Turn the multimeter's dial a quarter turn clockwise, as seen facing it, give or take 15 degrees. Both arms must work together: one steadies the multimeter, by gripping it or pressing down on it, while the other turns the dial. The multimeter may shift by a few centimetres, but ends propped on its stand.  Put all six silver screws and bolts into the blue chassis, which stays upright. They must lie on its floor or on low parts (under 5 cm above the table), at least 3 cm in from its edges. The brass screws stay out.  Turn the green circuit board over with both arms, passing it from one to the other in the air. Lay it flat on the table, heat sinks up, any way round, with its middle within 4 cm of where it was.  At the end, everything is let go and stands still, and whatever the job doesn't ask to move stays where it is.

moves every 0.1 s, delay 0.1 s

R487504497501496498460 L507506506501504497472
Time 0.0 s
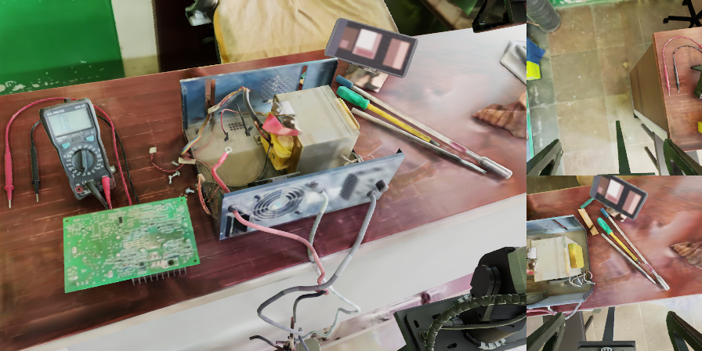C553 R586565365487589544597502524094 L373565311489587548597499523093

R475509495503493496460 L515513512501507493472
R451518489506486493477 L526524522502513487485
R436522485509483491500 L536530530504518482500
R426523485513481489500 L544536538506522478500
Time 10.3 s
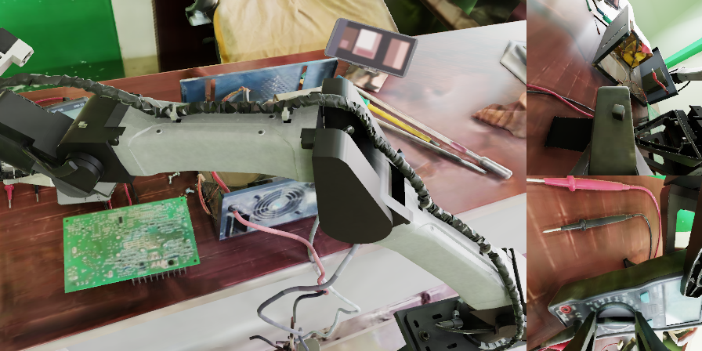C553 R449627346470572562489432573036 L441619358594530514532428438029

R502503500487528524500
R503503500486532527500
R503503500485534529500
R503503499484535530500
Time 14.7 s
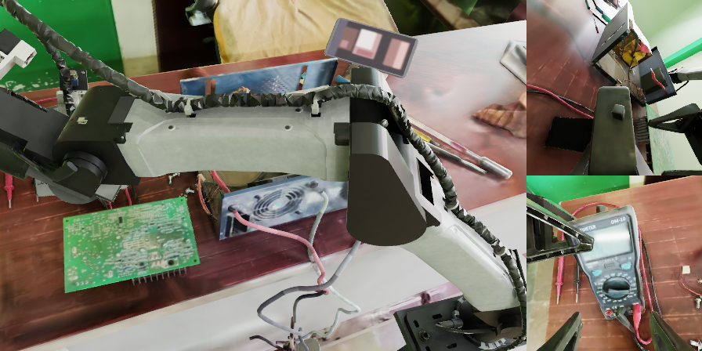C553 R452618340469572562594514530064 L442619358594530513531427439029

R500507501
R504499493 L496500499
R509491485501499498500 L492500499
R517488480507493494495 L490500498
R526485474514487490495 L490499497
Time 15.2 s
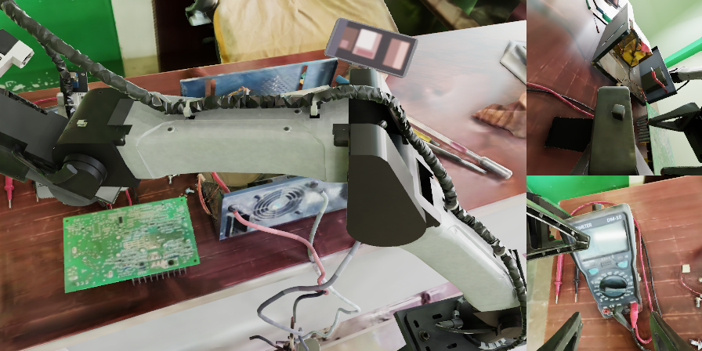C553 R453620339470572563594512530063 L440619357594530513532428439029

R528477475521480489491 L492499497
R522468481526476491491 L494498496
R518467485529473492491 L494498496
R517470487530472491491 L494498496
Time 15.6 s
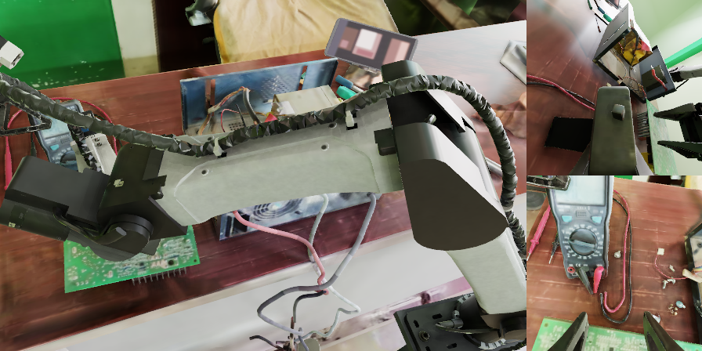C553 R465622330470567568587489549051 L437619356594530513532428438029

R518473485532471489491 L496498498
R518473483533469488495 L498498499
R519471480535467487500 L500498500
R521470479537465487500 L500498501
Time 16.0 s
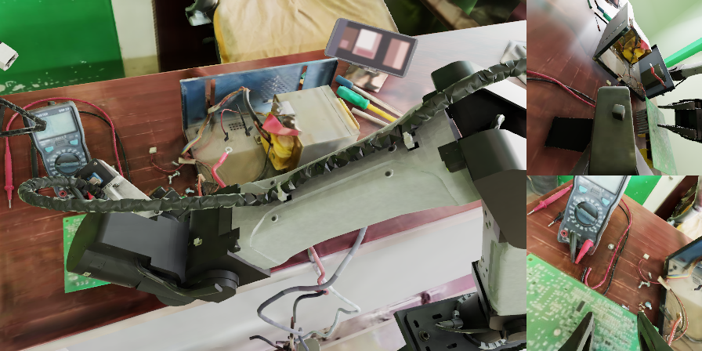C553 R476623325459554574563459565041 L436619355594530513532428438029

R522469477539463486500 L500498501
R524469474541461485500 L500498501
R526471471543458483500
R528474468544456481500
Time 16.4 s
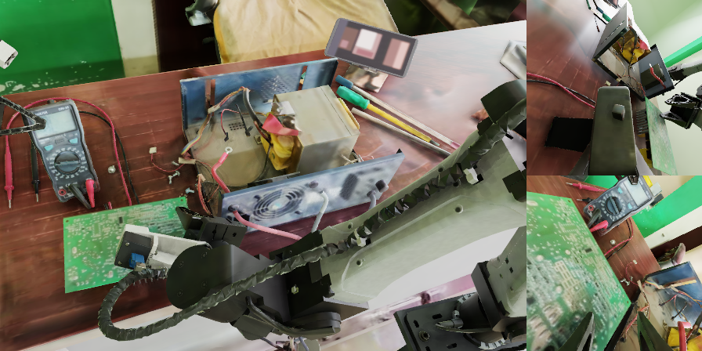C553 R488623319441539571525425561041 L436619356594530513532429437029

R526476466543455481500
R525479464543455481500
R514484470532464488500
R504490475523473495500
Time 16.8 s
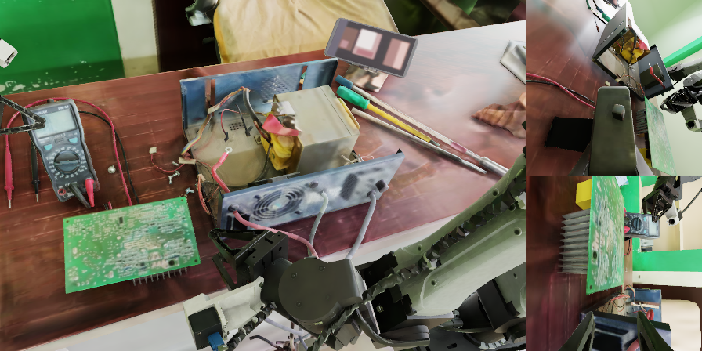C553 R502623312424532557482406529041 L436618356594530513532428438029

R495492482513483501500
R495495486507488503500
R496494489503492504500
R497492491501494504500
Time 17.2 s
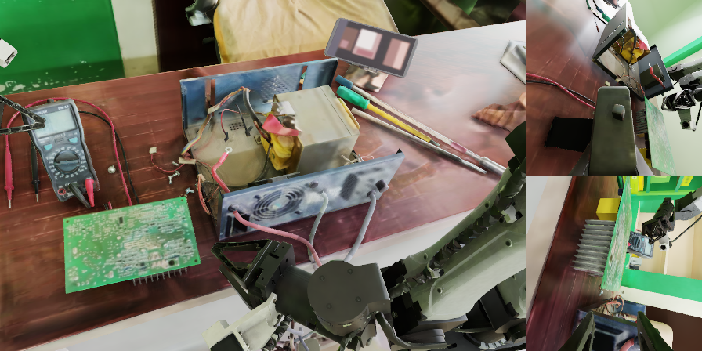C553 R502624308418528550474404512041 L436618356594530513532428438029

R498492492500495504500
R499494492500495503500
R499495492499495503500
R500496493499495502500
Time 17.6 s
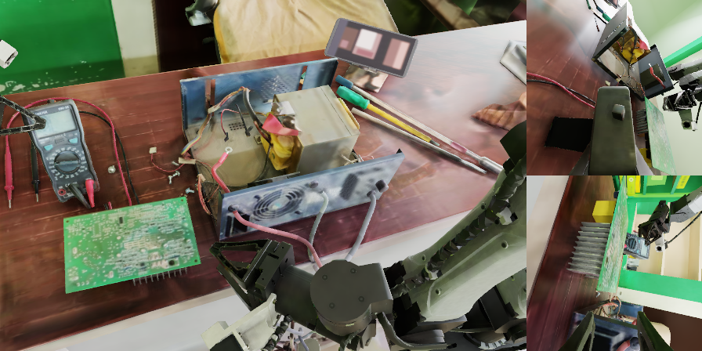C553 R502623308417526549476404511041 L436619356594530513531428438029

R500497494499496502500
R499497496500497501500
R499496497
R499497499
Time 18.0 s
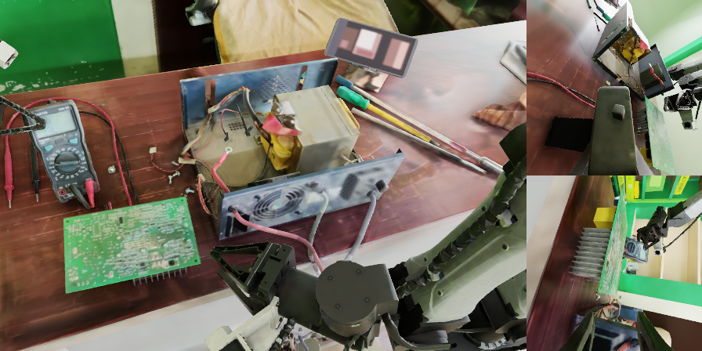C553 R502623307415526546476403510041 L436619356594530513531428438029

R500497500
R500497501
R500497501
hold
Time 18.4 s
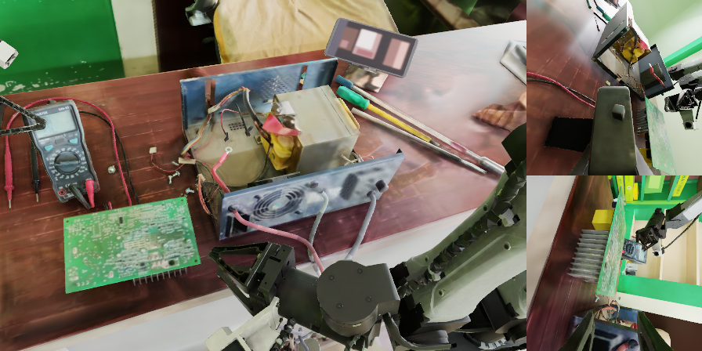C553 R502622306415525545477403510041 L436619356594530513531428438029

hold
hold
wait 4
R500505502 L500500500500499500538
R499508504500501500500 L500500500500499500538
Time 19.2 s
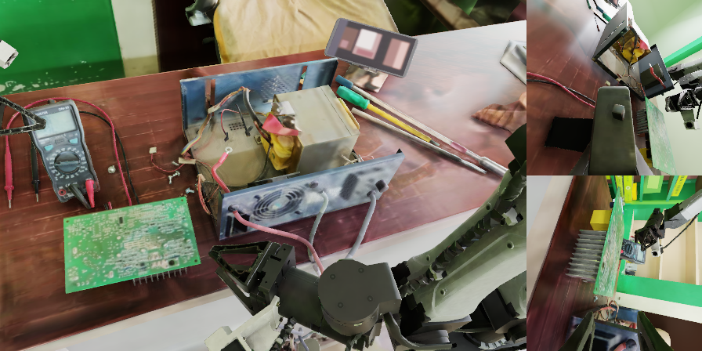C553 R502622306415525545477403510041 L436619356595530513531428438036

R497512504 L500502499500499501522
R496515503 L499504498
R494514504 L488501495499500503500
R492510505500501503500 L476497494499500503500
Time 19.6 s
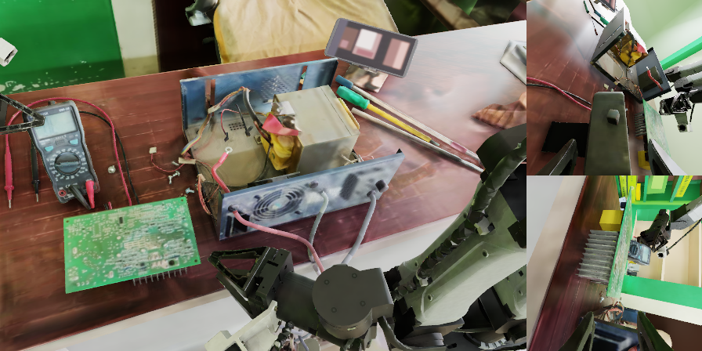C553 R502626306415527545474404510041 L436618356595528513530428438066

R489507505500501504500 L463490490502501504500
R487504505500501504500 L457488486505502505500
R482500508499501505500 L478494473510507510527
R480499510499501504500 L502499463515512514527
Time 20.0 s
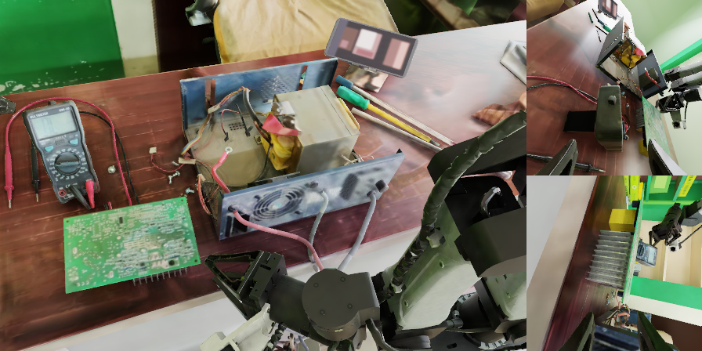C553 R500630307415527546474404509041 L424612356594528518533433434072

R480499511500501503500 L518500458520515518515
R481500509 L524491459526516520500
R488503506 L521487465531515522500
R493505504 L517490469533514522500
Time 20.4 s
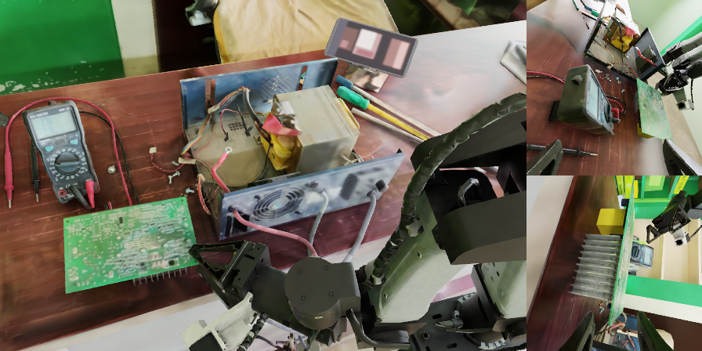C553 R494628310415524547478403510041 L428610344592537512531448420092

R497507502500499499460 L515495472533513522500
R497507502500500499460 L515498473532513522500
R498506503500500499483 L514498475532512522500
R499508502 L514497476532512522500
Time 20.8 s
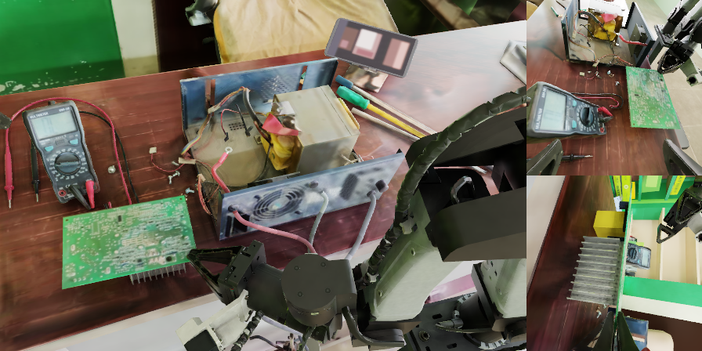C553 R493627310414522546480403510005 L434606333587548514526480406092

R501510501500500496500 L513496477532512522500
R502510501500500496500 L512496477532511522500
R502506500500500496496 L512497477532511522500
R503502500500500496497 L512497478532510522500
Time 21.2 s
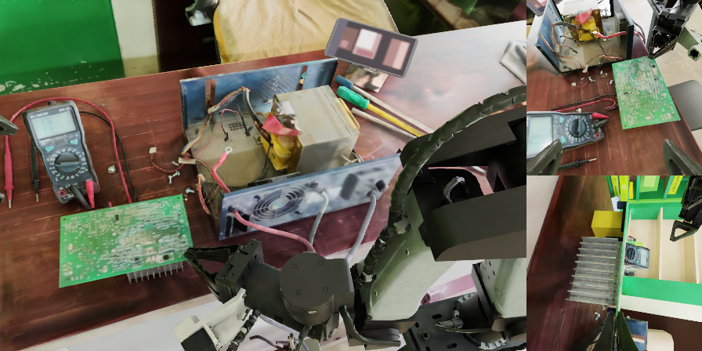C553 R492627310414521546481402510004 L441602323580557518514512402092

R503497500500500496497 L512496479533510522500
R503491500500500496497 L511495480533509522500
R503488500500500496497 L511494479535509523500
R503485501 L511493478537509524500
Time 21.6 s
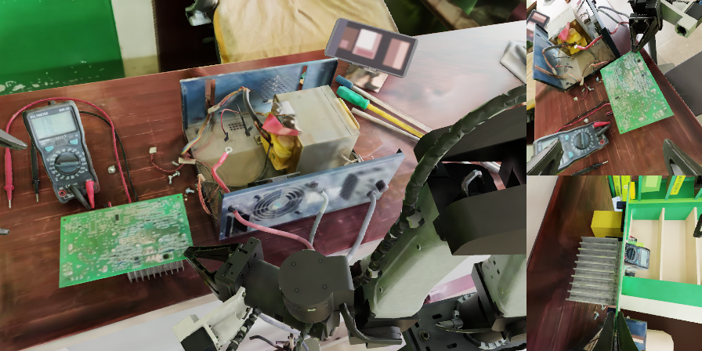C553 R492626310414523546479403510004 L447599313574562526496543410092

R502484501 L512492477539509525500
R502482501 L512491477540509525500
R501484500 L512489477543508526500
R501484500 L512487477546508527500
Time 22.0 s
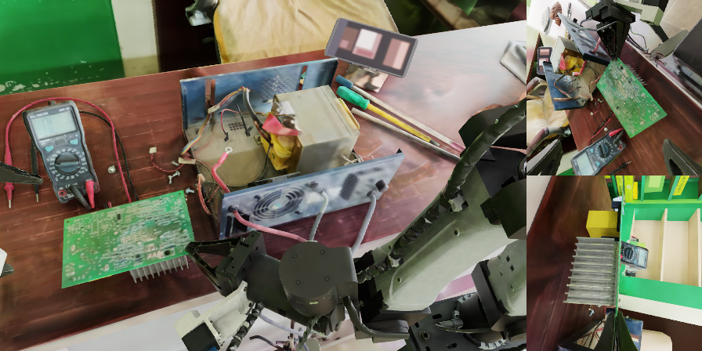C553 R493623311415526546476403510003 L455595299568564536470569434092

R500487500 L509487483544505525500
R500489500 L505486491541502522500
R499489500 L499488502534497517500
R499490500 L497489505529496513500
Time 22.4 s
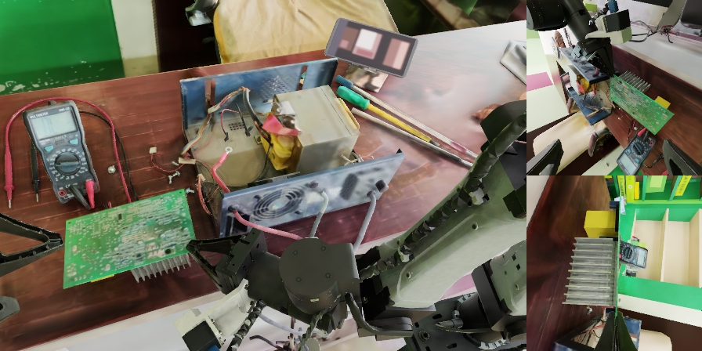C553 R493622311415527546475404510003 L463592286563561548445578472092

R499490500 L494490510521494508500
R499490500 L493491513515493504500
R500490500 L493492514510493501500
R499492500 L495493512508494500500
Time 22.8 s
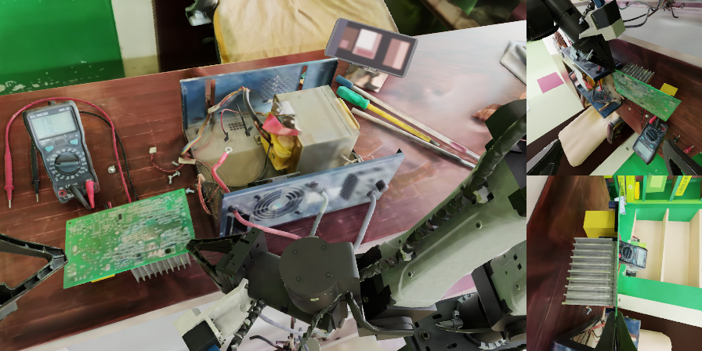C553 R493621311415527546475404510003 L463591286558559556438577484092

R499494500 L496493510507494500500
R499496500 L497493508506495499500
R499496499 L497494507505495499500
R499496500 L498496505504497500500
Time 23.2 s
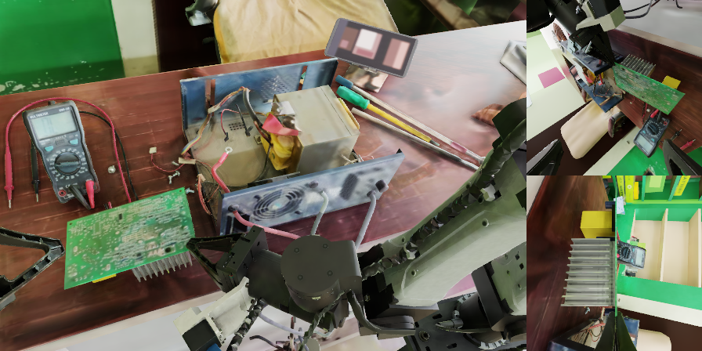C553 R493620311415526546475404510003 L462590288556557560438577485092

R499496500 L499497503
R499496500
R499496500
R499496500
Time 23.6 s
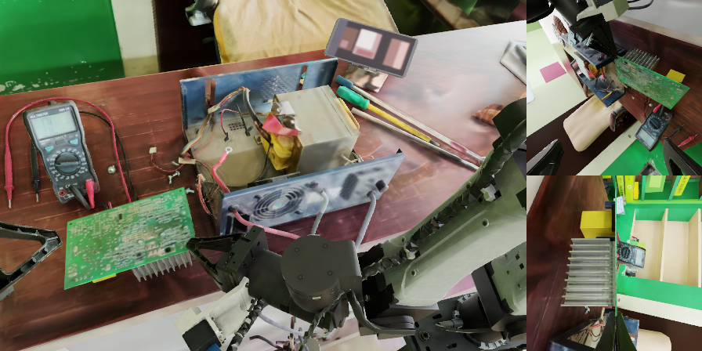C553 R493620311415526546476404510003 L462589289555555563438578486092

R499497500
R499497500
R499497500
R499497500
R499497500
R499497500
R499497500
R499497500
R499497501
R500497501
R499493499
R499488497499500502498
R499484495491503506498
R498482494483506510498
